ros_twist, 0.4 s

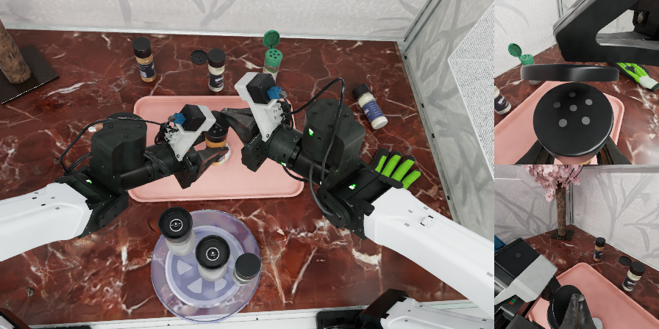R 325 -35 240, 63 75 -22, 77 -64 1, 0. L 321 -18 158, 46 -84 -27, -88 -48 0, 38. Camera 7 -1 711, 43 -11 -89, -6 -99 10

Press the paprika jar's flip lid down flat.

right_twist: {linear: {x: -0.019, y: 0.027, z: -0.062}, angular: {x: -0.01, y: 0.00, z: 0.04}}
right_gripper: {position: 0.000}
left_twist: {linear: {x: 0.001, y: 0.000, z: 0.000}, angular: {x: 0.00, y: 0.00, z: 0.00}}
left_gripper: {position: 0.000}
